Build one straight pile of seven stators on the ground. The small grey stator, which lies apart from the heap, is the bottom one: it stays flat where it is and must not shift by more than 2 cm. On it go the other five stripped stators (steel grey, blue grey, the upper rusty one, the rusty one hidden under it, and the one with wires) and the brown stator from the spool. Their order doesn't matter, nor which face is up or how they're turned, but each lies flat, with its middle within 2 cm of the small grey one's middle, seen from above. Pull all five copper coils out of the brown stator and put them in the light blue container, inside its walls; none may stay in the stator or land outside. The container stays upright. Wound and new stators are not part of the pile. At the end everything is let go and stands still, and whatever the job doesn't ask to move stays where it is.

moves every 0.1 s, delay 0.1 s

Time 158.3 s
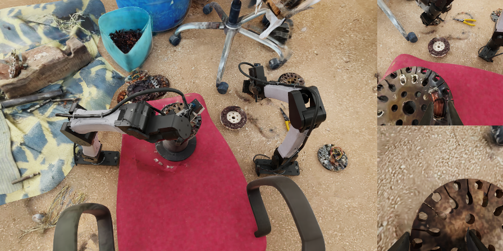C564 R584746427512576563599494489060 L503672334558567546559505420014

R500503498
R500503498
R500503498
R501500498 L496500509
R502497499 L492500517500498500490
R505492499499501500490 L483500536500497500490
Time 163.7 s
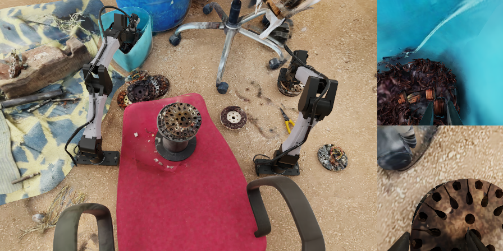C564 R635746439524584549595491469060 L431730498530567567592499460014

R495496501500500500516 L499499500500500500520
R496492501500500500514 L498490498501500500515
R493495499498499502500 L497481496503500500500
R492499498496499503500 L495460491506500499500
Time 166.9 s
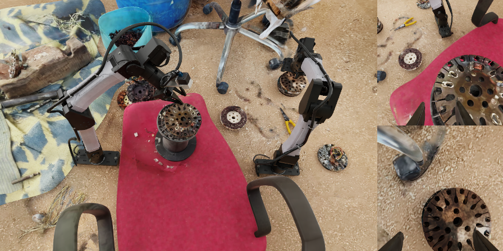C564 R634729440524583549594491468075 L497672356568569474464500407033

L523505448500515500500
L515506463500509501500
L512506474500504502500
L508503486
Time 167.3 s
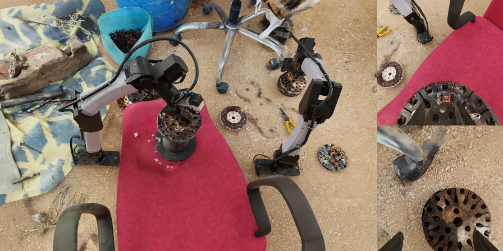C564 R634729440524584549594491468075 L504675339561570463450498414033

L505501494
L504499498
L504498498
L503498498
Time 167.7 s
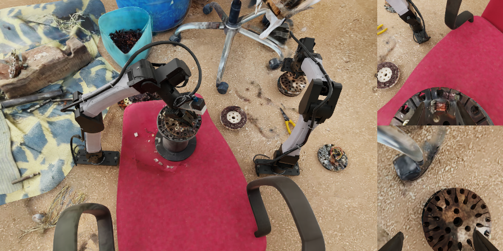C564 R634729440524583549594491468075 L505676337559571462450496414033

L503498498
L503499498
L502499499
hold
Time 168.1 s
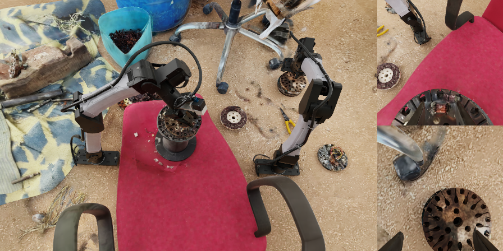C564 R634729440524583549594491468075 L505675337560571463450498414033

hold
hold
L500505501501501500500
L500509502
L498514502
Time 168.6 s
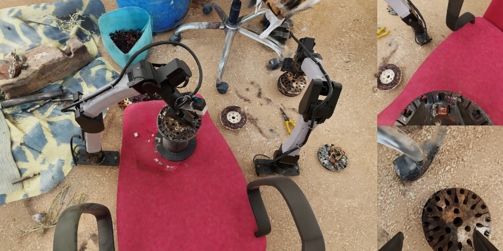C564 R634729440524583549594491468075 L506675337561570464450499414033

L494517501500501503500
L491511500
L490505500
L488505501
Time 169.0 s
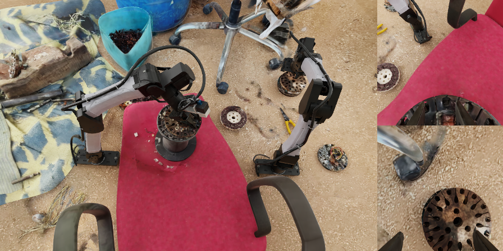C564 R634729440524583549594491468075 L508680338560571463450498414033

L488506502
L488506502
L489506501
L490504501
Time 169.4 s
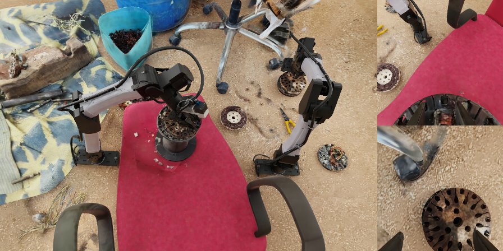C564 R634729440524583549594491468075 L507681337561570463449498414033

L490504501
L490504501
L490504501
L492504500
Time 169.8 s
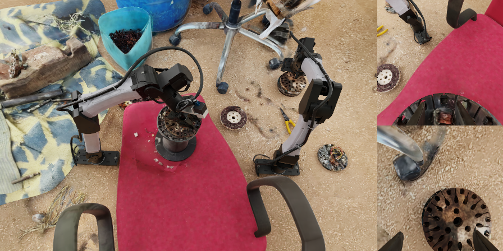C564 R634729440524583549594491468075 L507681337561570463449499414033

L494504501
L496504501
L497504501
L499504501
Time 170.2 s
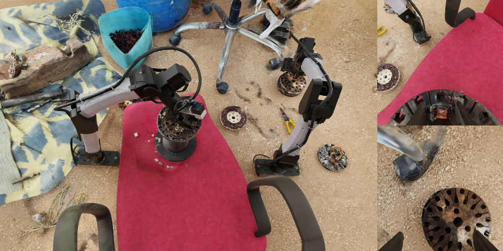C564 R634729440524583549594491468075 L505681337561570463448500415033

L500503501
L500503501
L500503501500500501468
L500504501500500501468
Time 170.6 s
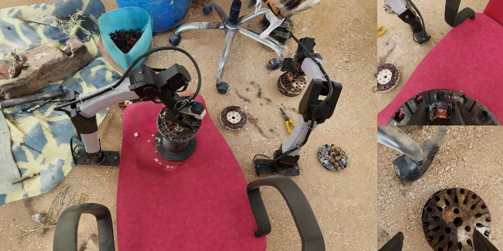C564 R634729440524583549594491468075 L505681337560570462448499415026

L501503500500500501483
L501503501500500501483
L501501501500500501483
L501499501
L502496501
L502493501
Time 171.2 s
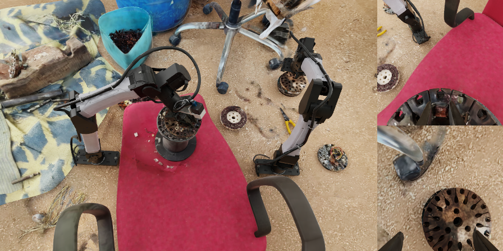C564 R634729440524583549594491468075 L505680337560570462447499415018

L504489501501499498490
L505486501501499496490
L504480501501499494490
L505475501501499493490
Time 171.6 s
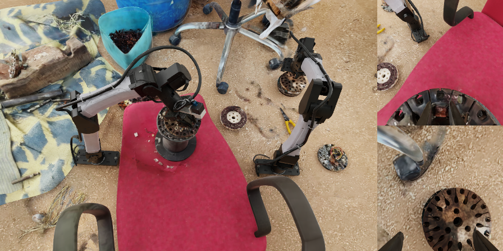C564 R634729440524583549594491468075 L505680337559571462447498415018

L505472501501499492490
L505470501501499491490
L506476501501499492490
L506480500500500493490
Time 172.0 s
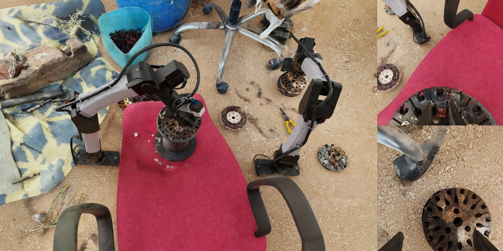C564 R634729440524583549594491468075 L504677337561570463448500415018

L505482499500500494490
L506482499500500494490
L506483499500500494490
L506484499500500494490
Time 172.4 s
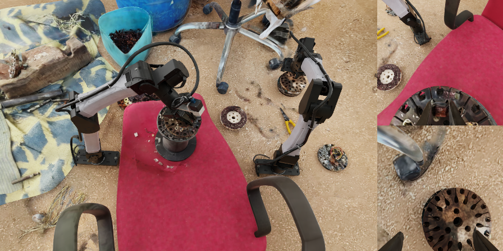C564 R634729440524583549594491468075 L504676337561570463448501415018

L505489499500500496490
L505493499499500497490
L504496499
L503500499
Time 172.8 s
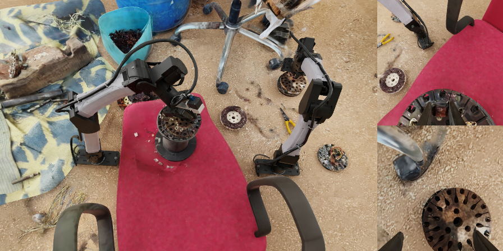C564 R634729440524583549594491468075 L505672338564567464448504415018

L502501498
L501500498
hold
hold
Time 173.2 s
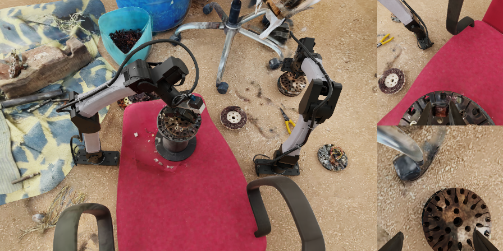C564 R634729440524583549594491468075 L505673338564567463448503415018

hold
hold
R494497495500498500500 L496499509500497499490
R487493491501496500500 L492499517501494499490
R472485481502492501500 L480501535500487500490
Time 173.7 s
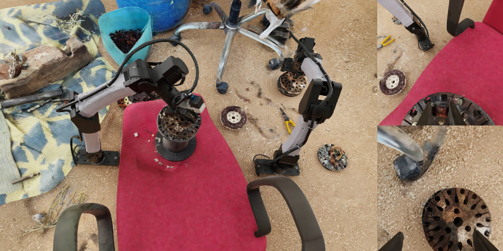C564 R633729440524584549595491469075 L506672338566566464449503414018

R460477471503488501500 L469500549500481500490
R448464465506485502500 L460497562501476498490
R442460461506482503500 L456496567502473498490
R439463457505481503500 L455502570501472499490
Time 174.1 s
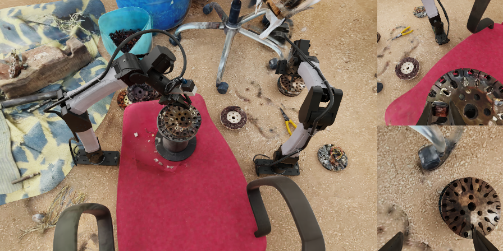C564 R621722432517582554598493480075 L499672355573564477467504406018

R439467457505481503500 L456507571500471501490
R439470456504481503500 L457512571500471501490
R440471456504481504500 L457513571500471501490
R441472457504482504500 L456514570499471501490
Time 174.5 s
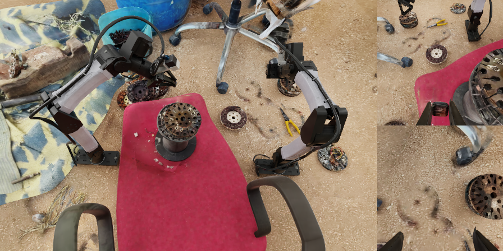C564 R600709420503580561600496500075 L486672380579561501497505400018

R441472457504482504500 L455514569499471501490
R442473456504483504500 L456516568499471501490
R443473457504483504500 L455518567499471501490
R444471458504484504500 L456521567499471501490
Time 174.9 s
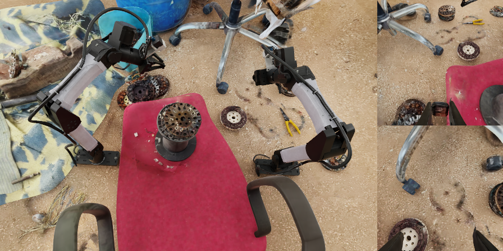C564 R579699406486577563597499523075 L473675405577559526528505404018

R445467460505485504500 L456526568497471501490
R446461463507486505500 L457531570496471501490
R449459463508487505500 L457537572494470502490
R450459463508488505500 L456538571494469502490
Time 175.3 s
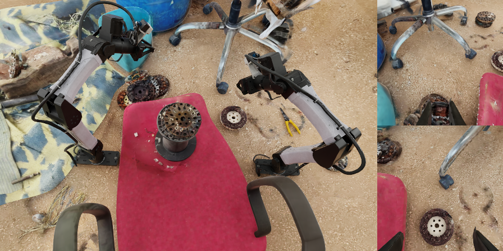C564 R557691391469575559589501545075 L460677428569554548554506416018

R451460464507489505500 L456536571494469501490
R451462465506489504500 L455529572496468500490
R450467467505489503500 L454523573497468500490
R449473466505489502500 L453517573499468499490
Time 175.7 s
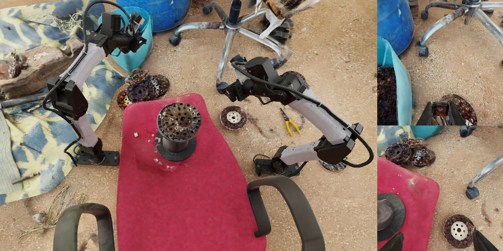C564 R537677377453569556578502563075 L448688451553557563576501436018

R449476465505489503500 L453515573500467499490
R450481461504489502500 L453517573500467500490
R450486459503489501500 L453521572499467500490
R450492457502488501500 L457535565497471501490
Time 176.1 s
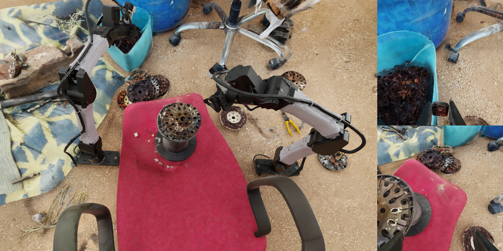C564 R517670362441565548564501577075 L436693476534555576592499460018

R450496456501488501500 L461550557494474502490
R454498458501489501500 L472565541491481503490
R457498460501490501500 L481572530490487504490
R466502468501492501500 L487565518490492505490
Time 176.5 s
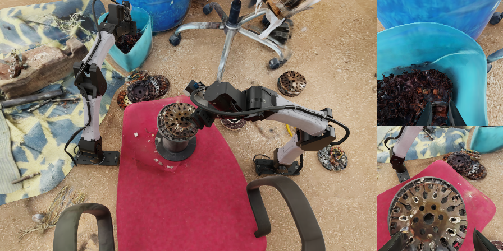C564 R499669344434565537549501587075 L428709494518560578598497480018

R472506475501494500500 L490554514492494505490
R483511488 L490538510495495504490
R489512496 L493530507496496504490
R498510502 L492519503497497503490
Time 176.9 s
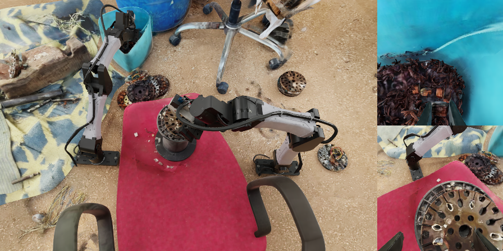C564 R490672335431565531541501591075 L427726498514566573599497484018

R503510503 L493512501498497503490
R504502503 L494507499498497503490
R504500503 L493507499498497503490
R504500503 L493506499498497503490
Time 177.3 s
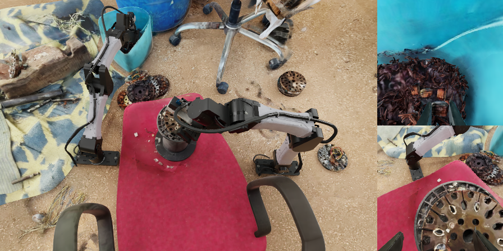C564 R489674335431566531541501591075 L427728499514567573599497484018

R504500503 L493508499498497503490
R504499502 L494507500499497503490
R504497501 L496506500499498502490
R504495501 L497504500
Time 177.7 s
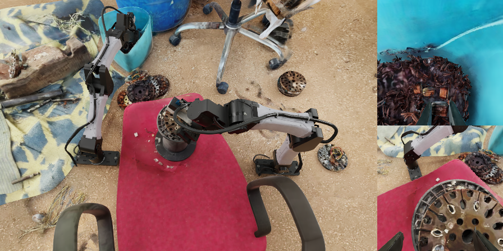C564 R489675336432566532542500591075 L426729499511568573599499486018

R502496500 L499503499
hold
hold
hold
